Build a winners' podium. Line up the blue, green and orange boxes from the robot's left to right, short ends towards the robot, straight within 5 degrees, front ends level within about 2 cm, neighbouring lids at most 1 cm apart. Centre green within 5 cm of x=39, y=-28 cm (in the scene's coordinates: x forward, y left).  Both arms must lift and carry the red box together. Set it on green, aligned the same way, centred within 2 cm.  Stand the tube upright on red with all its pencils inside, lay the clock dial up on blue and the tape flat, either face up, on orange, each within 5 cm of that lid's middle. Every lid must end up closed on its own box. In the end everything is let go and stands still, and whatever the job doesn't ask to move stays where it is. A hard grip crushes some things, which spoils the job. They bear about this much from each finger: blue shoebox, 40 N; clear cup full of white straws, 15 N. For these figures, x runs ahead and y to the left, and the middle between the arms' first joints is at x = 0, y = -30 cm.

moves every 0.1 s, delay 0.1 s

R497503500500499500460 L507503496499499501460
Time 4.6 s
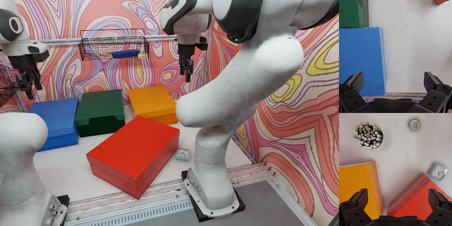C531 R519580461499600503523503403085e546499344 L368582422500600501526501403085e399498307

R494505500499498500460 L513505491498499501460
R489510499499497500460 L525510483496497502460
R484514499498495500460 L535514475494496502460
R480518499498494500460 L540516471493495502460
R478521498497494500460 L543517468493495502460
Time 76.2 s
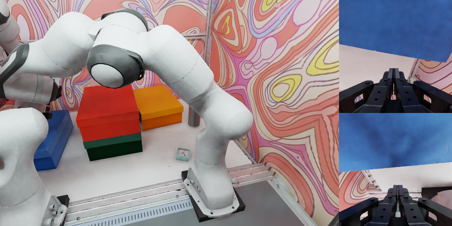C531 R357626386475586456597524492001e472524368 L330624480456590501421462452001e370504382

R497495503 L502502503
R498496502 L502501502
R500498502 L502501501
hold
hold
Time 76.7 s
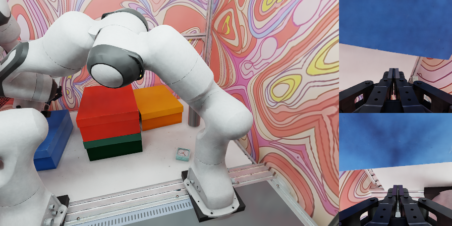C531 R356624386474586456596525492001e472524368 L331624481457590502420462454001e370504382

hold
hold
hold
hold
hold
hold
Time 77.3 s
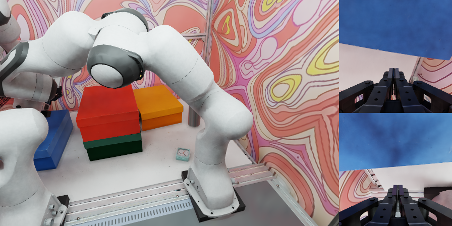C531 R356624386474586456596525492001e472524368 L331624481457590502420463454001e370504382

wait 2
R501504500 L500503499
R501508500 L499508499
R501518499 L499517498
R501526499 L499526497
R499528500 L499529496
R498528500 L499529495
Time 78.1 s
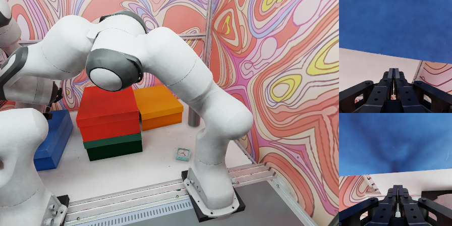C531 R357629387476587457597523492001e471526367 L331629481459591501419464454001e369505384

R495519504 L500520493
R493511508500501503499 L501511491
R492503513500502504499 L502504488
R491498516501502504499 L503500486500499503499
R491497519502502504499 L504499483499499503499
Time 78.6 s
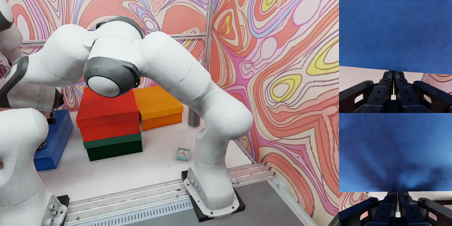C531 R358635389477588458597522493001e469529367 L331636479459591501418464455001e367507386

R492497520503502504499 L505498482499498503499
R495497524504502504499 L508498479498498502499
R498496530506501503499 L511498477498498501499
R507496535508498502499 L519498479498499498499
R516495540511495500499 L526497480498499495499
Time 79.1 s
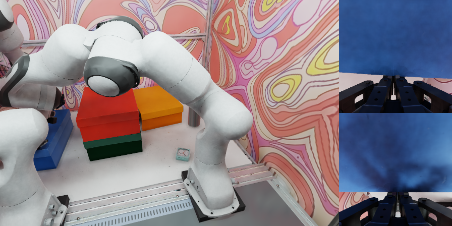C531 R358635390477588458597523494001e469528367 L333636480460592501418465455001e368507386

R528494543513492498499e508489497 L534497482498500492499
R537493544514490496499e510486495 L539498481497502490499
R542492544514489496499 L540500480497503489499
R543492543514488496499 L538501478496503489499
R533492538510492498499 L527503474496501493499
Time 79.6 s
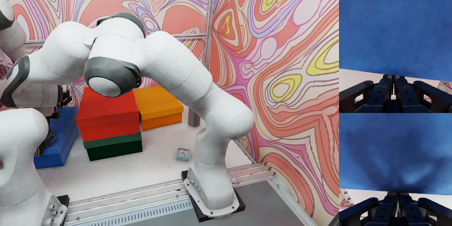C531 R368635395488593466598517510001e471527365 L344634485471595506413476457001e369507386

R530492536509493498499 L524504472496501493499
R528493535509493499499 L524505471495501494499
R526493534509493499499 L525505471495501494499
R522493532508494500499 L523506469495501495499
R518493531507495501499 L522507469495501495499
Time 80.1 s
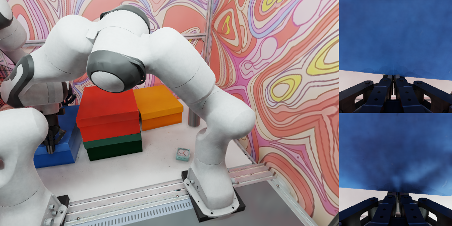C531 R378635399496596472597510521001e474523363 L351633487479597509410484460001e368507386

R515493530507496501499 L520507469495500496499
R514493530506497502499 L518507469494500497499
R513493530506497502499 L518507469494500497499
R512493530506497502499 L518507469494500497499
R508493529506498502499 L516507469494500498499
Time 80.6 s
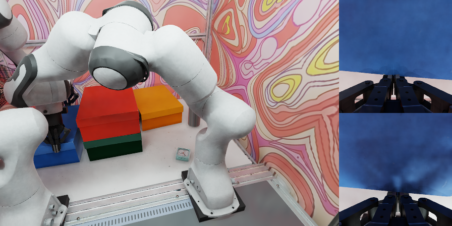C531 R383635400500597475596507526001e476521362 L355633488483598510409488461001e368506385

R507494529506499503499 L515507468494500499499
R506494528505499503499 L516508469494499499499
R505494528505500504499 L515508468494499499499
R503495528505500504499 L514508468494499499499
R501495528505500504499 L512508468494499500499
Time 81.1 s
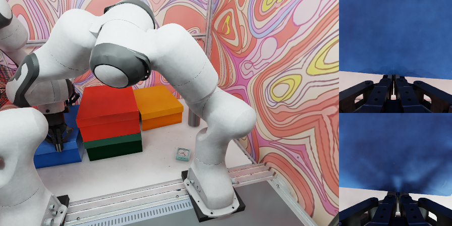C531 R386634401501597475596506527001e477520361 L356633488484598510408489462001e368506385

R500495527505500504499 L511507468494499500499
R499495527506500504499 L511507468494499500499
R499495527506500504499 L511507468494499500499
R499495527506500504499 L511507468494499500499
R499495527506500504499 L511507468494499500499
R501495527506500504499 L512506469494499500499
R503495528506500504499 L513506469494499500499
R508495527505500504499 L517506468494499500499
R511495526505500504499 L519506468494499500499
R510495526505500504499 L519506467494498500499
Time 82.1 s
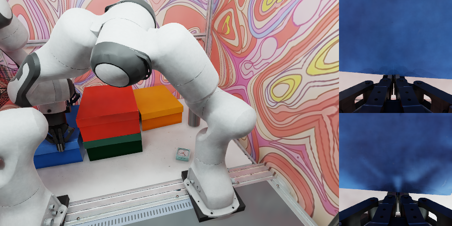C531 R387634401502597475596505527001e477519361 L357633488485598510408489462001e369506385

R509495525505499504499 L518506467494498500499
R508495525506499504499 L518506466494498500499
R508495524506499504499 L518505466494497500499
R507495524506500504499 L518505466494497501499
R507495524505500505499 L518504467494497501499
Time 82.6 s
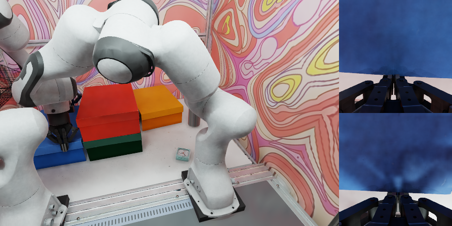C531 R391634401502597475596505527001e479517361 L360634488485598509408490463001e369506385

R507495524505500505499 L518504467494497501499
R504495524505500505499 L516504467495497501499
R502495524505500504499 L515503467495497501499
R501495524505500504499 L514503467495497501499
R500495524505499504499 L514503468495497501499
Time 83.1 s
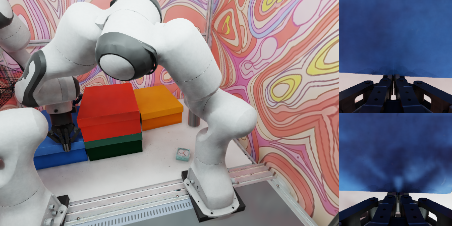C531 R393634401502597475596505527001e481516361 L361634487486599509408490463001e369506385

R499495524505499504499 L514503469495497501499
R499495524505500504499 L514503469495497501499
R499495524505500504499 L513503469495497501499
R499495524505500504499 L513503469495497501499
R499495524505500504499 L513503469495497501499
R499495524505500504499 L513503469495497501499
R499495521505500504499 L512502472495498501499
R499495518504500504499 L510501475496498501499
R500494510503500503499 L506498483497498501499
R500494503502500502499 L503496491499498501499
R501491495 L499491498
R501488488500500501499 L496486504501499501499
R503476482 L496474505
R506466478 L496464503
R516458477499501498499 L500456489498499500499
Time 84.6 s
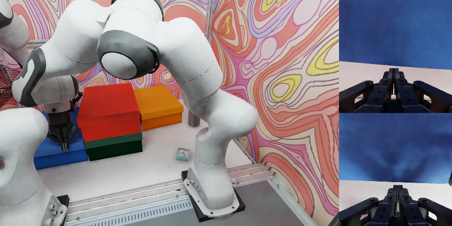C531 R392631400502597477596505529001e483514360 L360631490486598511408491462001e370505385

R526455477499502495499 L502452475497498499499
R536460480500502493499 L505456460496498498499
R541467483500502492499 L506463448495498498499
R544474485500501491499e536474509 L507471439494497498499
R535483488499501493499e527481508 L505481447494498500499
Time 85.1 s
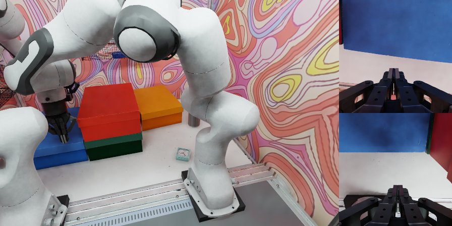C531 R400617395509598481596497528001e492506360 L362617486491599510409496460001e375500376

R535485489499501493499 L505483446495498499499
R536486489500501492499 L506482445495498498499
R540483489501501491499 L507480440494497498499
R533485488500501493499 L504483447495498500499
R533484487500501493499 L505481445495498500499
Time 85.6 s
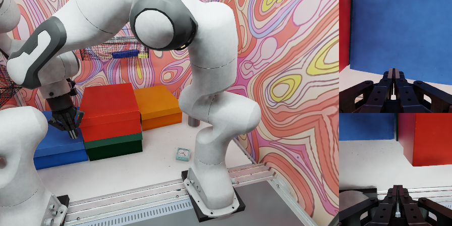C531 R411610394519597484595486528001e500501361 L365610472497600506410500457001e383494364

R536484487500501492499 L507481443495498499499
R539482488500500491499 L507480439494497498499
R533486488499500493499 L504484447495497499499
R533486487498501493499e527485533 L503483446495497499499
R535486487499501492499e529485545 L505483444495497498499
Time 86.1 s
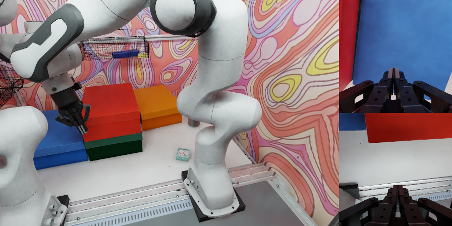C531 R422604392529595489593474527001e509497365 L368603459502600502411503454001e394491352

R536486487499500491499 L507482440494497497499
R527491486498500493499 L506487452496498499499
R520497486497500495499e511495513 L505491461497499500499
R523497489499500494499e508499490 L507490458496498500499
R530493491501500492499 L509488451495497498499
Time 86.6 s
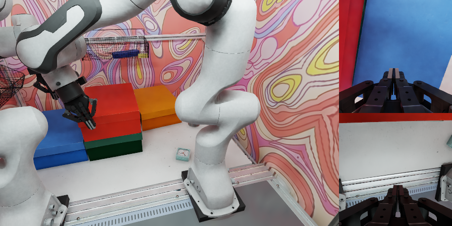C531 R432597390537592489590466526001e516493371 L369597446506600499412505452001e402491341

R535489491502500490499 L510484444495497497499
R528491492503499493499 L508486450496497498499
R529490493504499493499 L509486448496497498499e523512454
R533489494504499492499 L510486446496497497499e522514453
R538488495503499491499 L512485442495497496499
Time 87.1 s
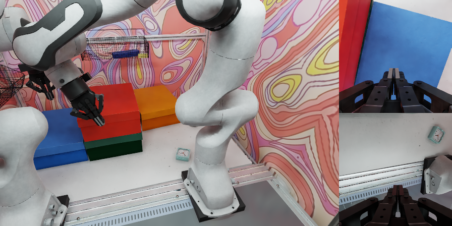C531 R442592388547588491586456524001e519494363 L372591434511599495414507449001e408493330

R529493496502499493499 L510490453496497497499
R531495500503502494499 L513490453497497498499
R535495504504504493499 L517490452497497497499
R530497504503504495499 L516493458497497498499
R530500511504507496499 L520495462497497499499
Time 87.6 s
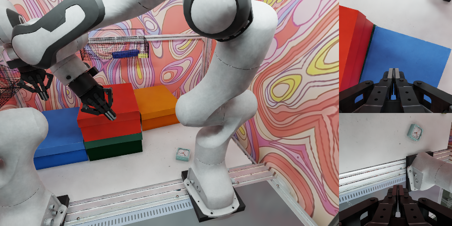C531 R453586389556583494582446519001e523496354 L376585421517598492416511447001e413497319

R530502517506511497499 L524498465498497499499
R530507527507516499499 L530503471498496499499
R529511534509520501499 L533506477498495500499
R526515539510523502499 L534509482498495502499
R523518542511525504499 L534511486498495503499
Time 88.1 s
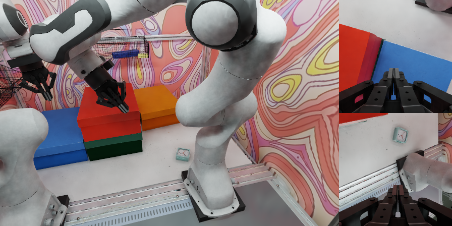C531 R463584398557582492582443501001e525497348 L385582415521597494417515446001e417502309

R515518530508518504499 L524511487498495503499
R514518530508518504499 L523512488498495503499
R514519531510520504499 L524512489499495503499
R511517524508516503499 L518512489499495503499
R513517529508518503499e494502499 L521512490499495504499
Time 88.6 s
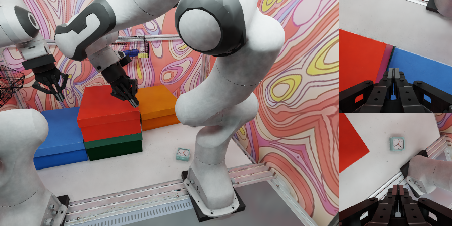C531 R469586411550585487581448474001e524499345 L396583415522597494417515446001e419505305

R515518533509520503499e492501501 L522513491499495504499
R511517526507516503499 L517512492499495504499e502510485
R514517530508517503499 L519513493500495504499
R515518533509519503499 L521514494500494504499
R512516526508515502499 L516514493500494504499
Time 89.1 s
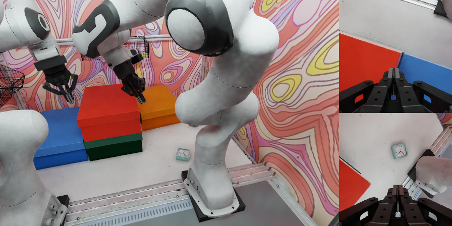C531 R474588423544588485575454453001e521499346 L405584415522597495418516445001e418506302

R514517530508517503499 L518514493500495504499
R515517533509520503499 L520514493500495504499
R512516526508516502499 L514513493500495504499
R514517529508517503499 L517514494500494504499
R514518533509519503499 L519514494501494504499
